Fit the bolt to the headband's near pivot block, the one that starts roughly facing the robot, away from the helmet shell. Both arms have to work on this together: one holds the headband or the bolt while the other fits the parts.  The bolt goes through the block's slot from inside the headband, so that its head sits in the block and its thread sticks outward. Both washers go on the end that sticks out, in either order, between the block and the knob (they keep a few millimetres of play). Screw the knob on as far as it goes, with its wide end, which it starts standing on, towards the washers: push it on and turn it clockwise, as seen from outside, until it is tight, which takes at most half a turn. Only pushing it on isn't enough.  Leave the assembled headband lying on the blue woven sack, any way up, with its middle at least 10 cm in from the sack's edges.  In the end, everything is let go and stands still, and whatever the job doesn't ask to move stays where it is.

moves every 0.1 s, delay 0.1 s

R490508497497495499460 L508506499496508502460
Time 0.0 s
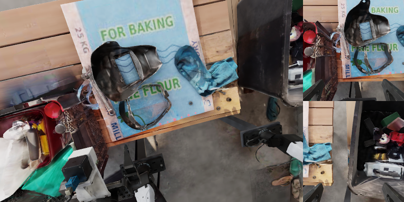C602 R655584249487588545597501524094 L485583204491588547597498523095

R480517493495490498460 L517511498492516503460
R465530488491483496460 L529520496487528505460
R457538484488477494476 L538528493482537507478
R453540483488475492485 L542533490479542508487
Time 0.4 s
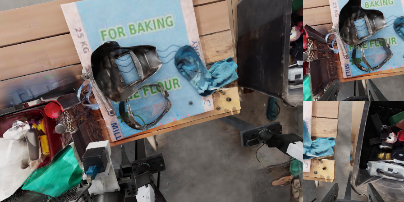C602 R647590247484592537594502535041 L491585206495590543600502506042

R453541484488474491500 L543533488478544509500
R454543485489474490500 L541533486478545510500
R455543485489474490500 L540532485479545510500
R455543485490474489500 L539532484479546510500
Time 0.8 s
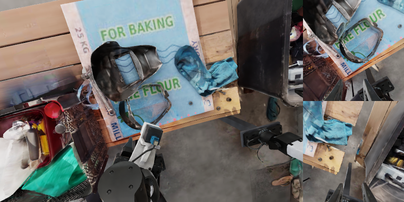C602 R631603240484597520580501560032 L505594206504597526592507460034

R454543485490474489500 L538532484479546510500
R455543484491473488500 L531538485482540509500
R456543484491473488500 L523544486484534507500
R464547486493477489500 L511551488489521505500
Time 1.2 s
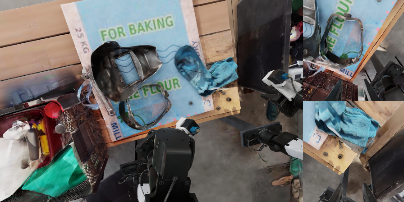C602 R615617235491599505559501581032 L518605204503600506564503423034

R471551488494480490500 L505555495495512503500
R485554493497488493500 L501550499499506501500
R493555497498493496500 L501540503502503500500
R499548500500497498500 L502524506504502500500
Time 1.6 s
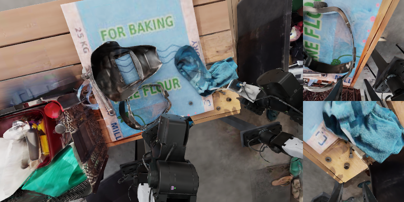C602 R606634231500600498544502590032 L520623200500600496554497416034

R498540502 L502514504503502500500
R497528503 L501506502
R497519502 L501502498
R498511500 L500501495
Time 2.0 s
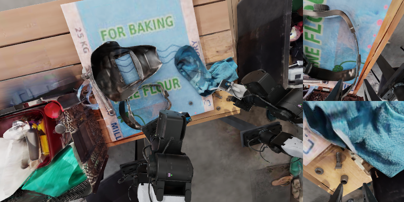C602 R605646231500600499543501590032 L520628203500600500553500415034

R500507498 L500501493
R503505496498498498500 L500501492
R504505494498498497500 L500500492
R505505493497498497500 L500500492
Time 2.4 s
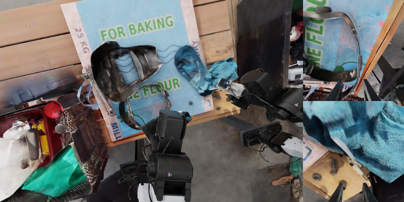C602 R604647233498600501543500590032 L521628204500600501553501415034

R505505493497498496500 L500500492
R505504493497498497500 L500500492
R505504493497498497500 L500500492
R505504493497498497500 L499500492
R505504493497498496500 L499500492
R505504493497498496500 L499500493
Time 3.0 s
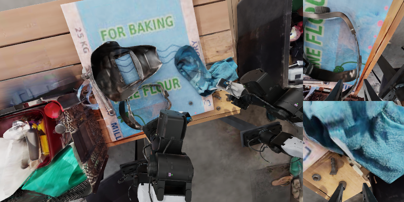C602 R604647233498600501543500590032 L521629203500600500552501415034

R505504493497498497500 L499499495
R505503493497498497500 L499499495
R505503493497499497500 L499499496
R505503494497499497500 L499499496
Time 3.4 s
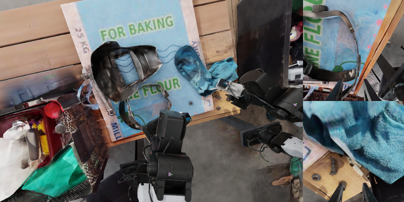C602 R604647233498600501542500591032 L521629203500600500552500415034

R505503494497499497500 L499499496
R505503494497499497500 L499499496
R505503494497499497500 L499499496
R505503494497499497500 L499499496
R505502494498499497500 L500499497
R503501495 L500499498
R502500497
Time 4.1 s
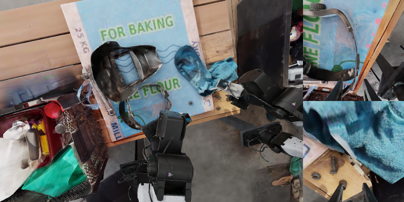C602 R605648232500600499542501591032 L521629202500600499552499415034

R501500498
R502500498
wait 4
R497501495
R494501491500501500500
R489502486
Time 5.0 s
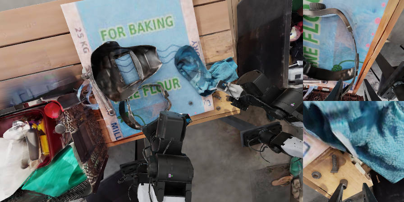C602 R605648230501600499541501591032 L521628202500600499552499415034

R487503484500504500500
R487502487501505501500
R488502490501506502500
R491501495501506502500
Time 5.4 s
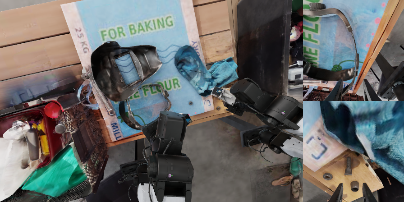C602 R602649225503600498540501592032 L521628202500600499552499415034

R492500499501505502500
R494499501501504502500
R495499502501503502500
R495499503502503502500
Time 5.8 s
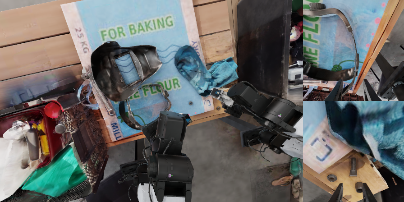C602 R601650223503600498542501591032 L521628202500600499552499415034

R495499503502503502500
R495499503501503502500
R495499503501502502500
R496499503501502502500
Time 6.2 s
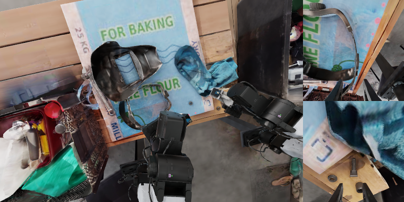C602 R601650223503600498543501590032 L521628202500600499552499415034

R496499503501502502500
R496499503501502502500
R496499503501502502500
R496499503501502502500
R496499503
R497499503
R498499502
R498499502
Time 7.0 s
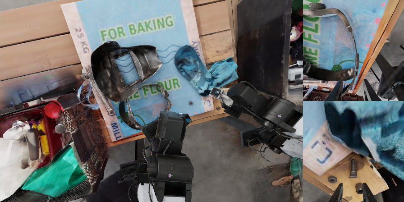C602 R600650223502600498544501590032 L521628202500600499552499415034

R498499502
R499499501
R499499501
R499499501
R499499501
R499499501
R499499501
R499499501
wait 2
R499501501 L501503500501500500495
R498503501 L501506499501500500495
R498505502 L502508500
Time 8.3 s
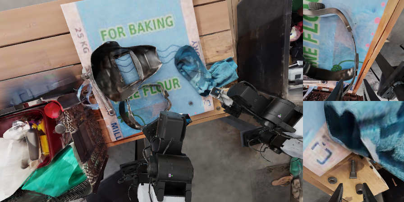C602 R600650224501600499544501590032 L521629201499600498552499414031

R499507501 L502508503
R500509501 L503508505
R500510500 L503509505
R502511499 L503509505502498499500
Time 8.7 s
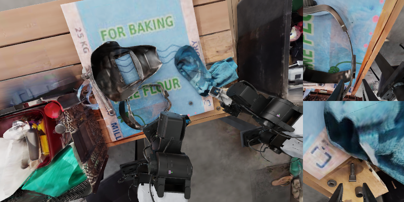C602 R599650224500600500544500590032 L521632200499600497551498414030

R502511498 L503509505502498499500
R503511498 L503508505502498499500
R502511498 L503509505502498499500
R502512498 L503510505502498499500
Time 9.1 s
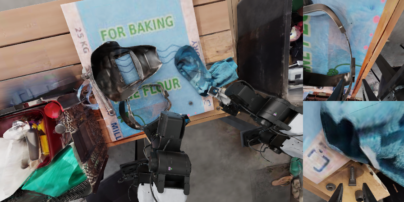C602 R599652225500600500544500590032 L522634199499600497551498414030

R502512498 L502510505
R503512498 L502511506
R503511498 L502511506
R503511498 L502511506
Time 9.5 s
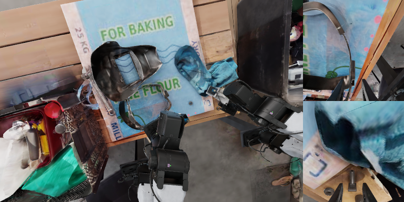C602 R599655225500600500544500590032 L522637199499600498551498414030

R502512498 L502508506
R502514498 L502506506
R502511498 L502504505
R503511498 L502504504
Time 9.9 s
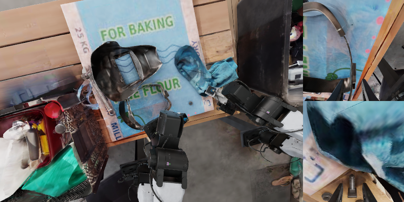C602 R599657225500600500544500590032 L522638200500600499551499414030

R500500500500500500500 L500500500500500500500
hold
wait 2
R500500500500500500468 L500500500500500500470
R500499500500500500468 L500500500500500500470
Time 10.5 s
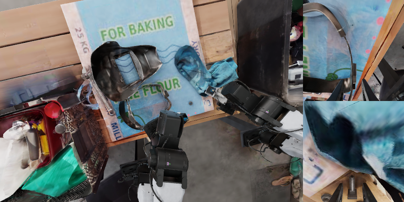C602 R599657224500600500544500590022 L522638200500600499551500414021

R500499500500500500487 L500500500500500500488
R500499500500500500489
R500499500500500500489
R500499500500500500488
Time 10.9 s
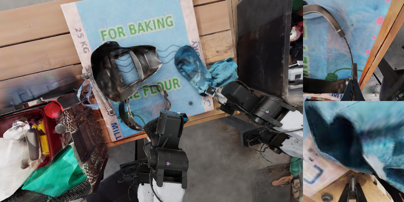C602 R599657224500600499544500590012 L522638200500600499551499414004

R501498501500519500490
R502496502500539500490
R502497502500554500490
R502497503500562500490
R502496503500566500490
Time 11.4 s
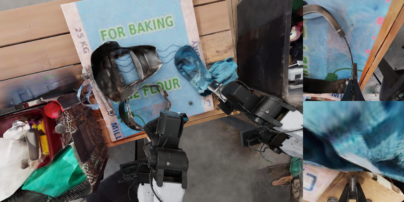C602 R599657224500600499571500571012 L522638200500600499551499414004

R503497503500569500490
R503497503500570500490
R503497504500571500490
R504497505500571499490
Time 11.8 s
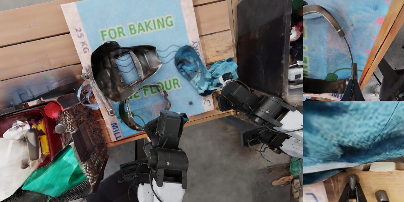C602 R599657224500600499599500515012 L522638200500600499551499414004

R504497505500571499490
R503497505500552499520
R504498503500533499520
R504499502500517498517
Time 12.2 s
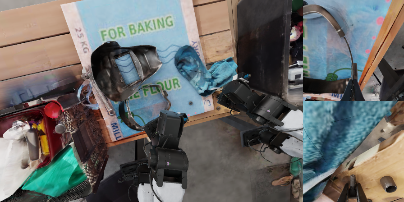C602 R599656225500600500590500457022 L522638200500600499551499414004

R504499502500509498500
R503499502500505498500
R503499502500503498500
R503490502
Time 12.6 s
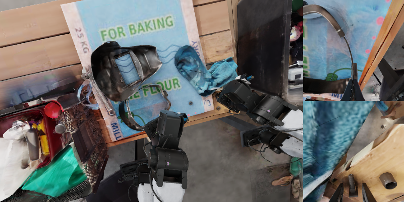C602 R599656225500600500585500448031 L522638200500600499551499414004

R504481502
R504469502
R505460501
R504462496500482499500
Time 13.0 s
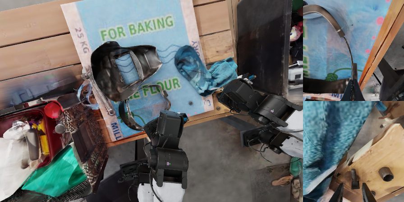C602 R598652226500600499585499447031 L522638200500600499551499414004

R503468492499463499500
R504479491499441498500
R505485493499427498500
R503489495499418499500
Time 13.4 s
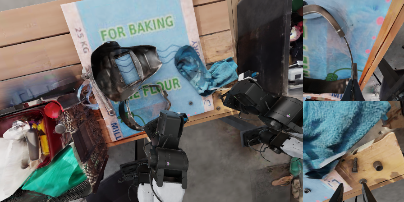C602 R599644226500600499597499476031 L522638200500600499551499414004

R501489496500413500500
R500491498500410501500
R499493498501409501500
R499495499501409502500
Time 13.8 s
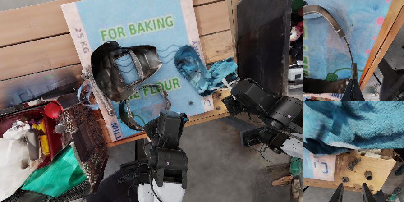C602 R600644225502600497585500552031 L522638200500600499551500414004

R499497499501409502500
R499500499501409502500
R500503499501408502500
R500506499501410501500
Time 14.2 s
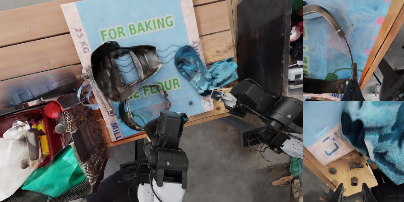C602 R599644225502600498518502598031 L522638200500600499551500414004

R500507499501412501500
R500508499501421501500
R501509499501430500500
R502508498500448500500
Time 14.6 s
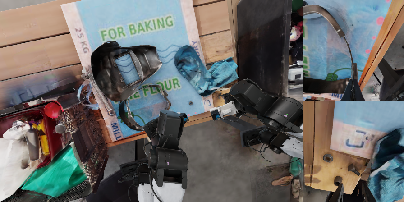C602 R599646225501600499443502582031 L522638200500600499551500414004

R501507498500463499500
R502506498500477499500
R503505497499486499500
R504505496499492498500
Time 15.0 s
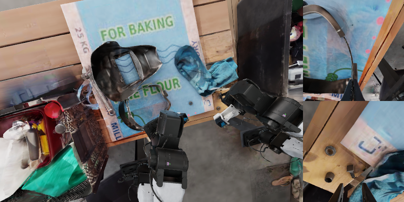C602 R598647226500600500419500559031 L522638200500600499551500414004

R504504496499494498500
R504504496499496498500
R504504496499497498500
R504504496499497498500
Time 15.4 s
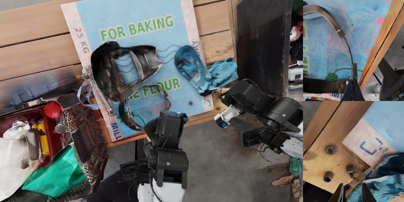C602 R598647226500600501417500556031 L522638200499600499551500414003

R504504496499497498500
R505504496499497498500
R505504495498497498500
R505504495498497498500
R504504496498498498500
R504504496499498498500
R504504496499498498500
R504504496498498498500
R505504495498498498500
R505504495498498498500
R505504495498498498500
R505504495498498498500
R505504495498498498500
R504503496499498498500
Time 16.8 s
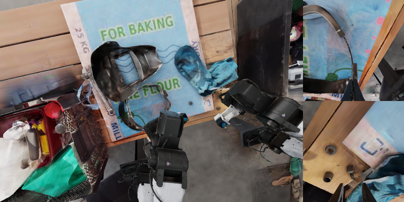C602 R598648226500600500416500555031 L522638200499600499551500414003

R503502497
R502501498
R501501498
R501501498
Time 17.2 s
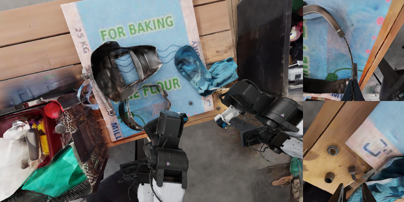C602 R599648225501600500416501554031 L522638200499600499551500414003

R500503497499497499500
R499505495499495499500
R499505495499495499500
R498507494500493499500
R497508495500492499500
R497508496500494500500
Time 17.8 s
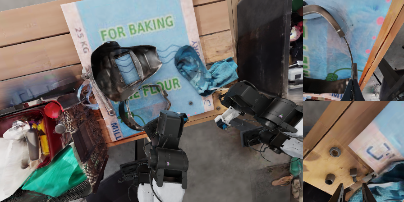C602 R599649224501600500413501550031 L522638200499600499551500414003

R497508497500494500500
R497509497500493500500
R497511497500494500500
R497512497500496499500
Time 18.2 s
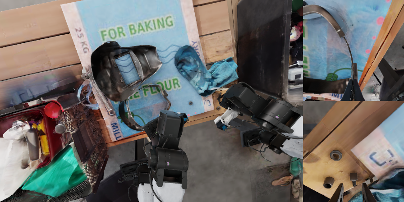C602 R599651223501600500411501545031 L522638200499600499551500414003

R498509498
R498509499
R498510500
R499509499
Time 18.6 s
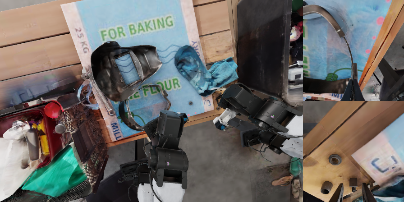C602 R598653222501600500410501543031 L522638200499600499551500414003

R499510499
R499510500
R499508500
R499509500
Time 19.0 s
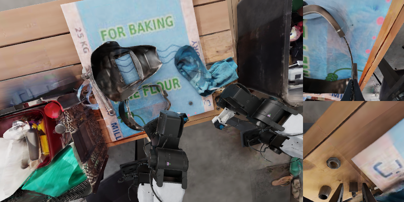C602 R598655222501600499410502543031 L522638200499600499551500414003

R499510500
R499509500
R499510499
R499510500
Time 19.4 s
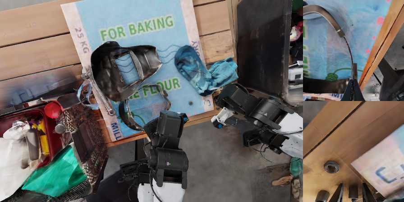C602 R598657222502600499410502543031 L522638200499600499551500414003

R499510500
R500500500
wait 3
R500500500500500500469
R500499500500500500469
R500499500500500500487
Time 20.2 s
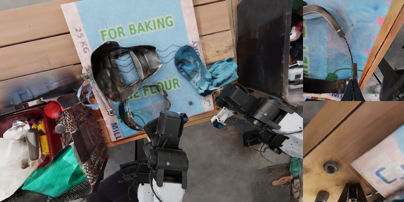C602 R598657222501600499410502543012 L522638200499600499551500414003

R500499500500500500488
R500499500500500500488
R500499500500500500488
R500488500 L503487496
R500477500 L507474491
R500459500 L512454486
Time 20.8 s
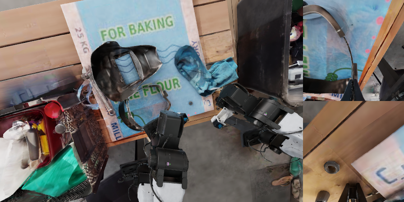C602 R599657222502600499410502543012 L522637199499600498551499414003

R498443502 L516439483
R499440503500507507490 L519443487506503493497
R503445501498514512490 L521455490510506487497
R507456499495522517490 L524475501516513480497
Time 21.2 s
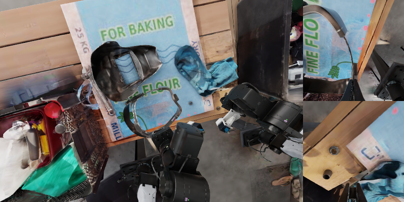C602 R596643224498600501410498544012 L528621198503600505548503413003

R506461502493528522490 L530484514523519475497
R502464503492531526490 L536491525530525473497
R499467502491531529490 L539492534535527472497
R494467504491530531490 L542487541541530473497
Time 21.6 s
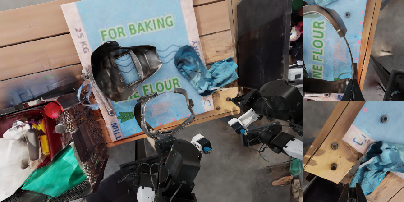C602 R600631225479598499426484566012 L534618197525595519536510407003

R492465506491529533490 L544482545545531474497
R489462507490528535490 L545477547549532476497
R489461508489526537490 L545472547552532477497
R488459509489524538490 L544468546554532479497
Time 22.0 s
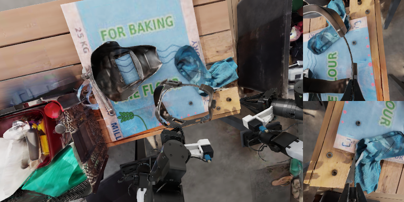C602 R602624226453588501455475586012 L544620205551577537517533407003

R489458509488522539490 L543464544557531481497
R488455510488519541490 L543462543559531484497
R489453510488517542490 L542462540560530485497
R489451510488513544490 L541460537561529487497
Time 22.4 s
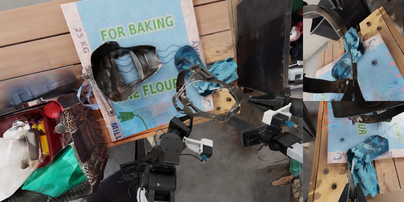C602 R602616229428569507487477596012 L554620216572550547502567425003

R490449510488510545490 L539457534563528488497
R490447510488504546490 L537456528563526490497
R490445509488500546490 L535457522562524491497
R481450508492495538490 L526467513551518493497
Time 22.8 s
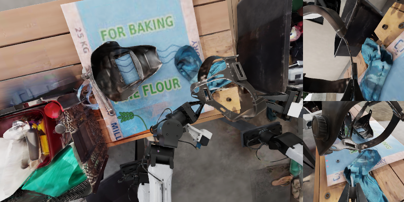C602 R601609232409539511509494599012 L564620227586524544495592460003

R473456507497493530490 L518474508540513494497
R462467508501493520490 L510480502529508495497
R455479506503495513490 L506485500521505496497
R458485506505498509490 L505486499516504497497
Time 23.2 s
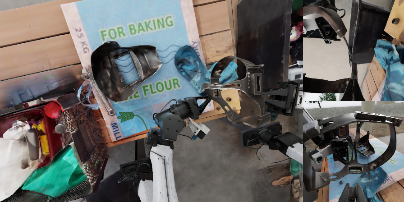C602 R593603234401517504505506600012 L568619231592509539495599488003

R465486510506502507490 L504487499512503498497
R476483512507504506490 L503488498509502498497
R483481512507504506490 L503490499508502498497
R490478511507503506490 L503491499507502498497
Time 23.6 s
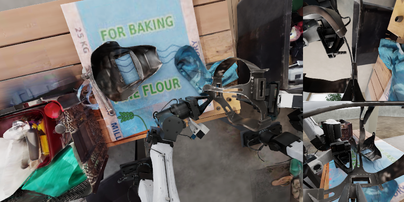C602 R583605233401515501503508600012 L569617231592506538496600495003

R494479510507502505490 L503492499506502499497
R496480508506502505490 L503493499506501499497
R496482507506502505490 L502493499506501499497
R496483506505501504490 L502493499505501499497
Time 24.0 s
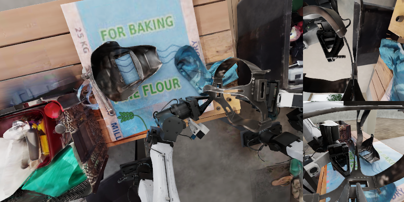C602 R582604234401514503504507600012 L569617231592506538496600496003

R496484506505501504490 L502493500505501499497
R496484505505501504490 L502493500505501499497
R496484505505501504490 L502493500505501499497
R497484505505501504490 L502493500505501499497
R496484505505501504490 L502493500505501499497
R496484505505501504490 L502493500505501499497
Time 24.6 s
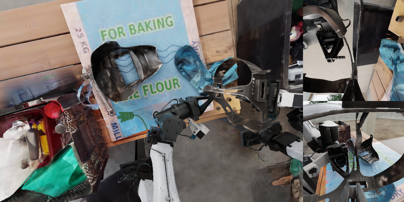C602 R582604235401513504504506600012 L569617231593505538496600496003

R496484505505501504490 L502494500504501499497
R496484505505501504490 L501496500503501499497
R497484505505501504490 L501498500
R497485504504500504490 L500499501
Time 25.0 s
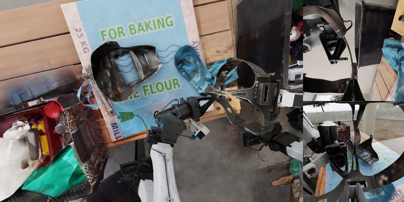C602 R581603235401513504505505600012 L569615230593503537496600500003

R498489503503500503490
R498493502
R499494501
R499495501
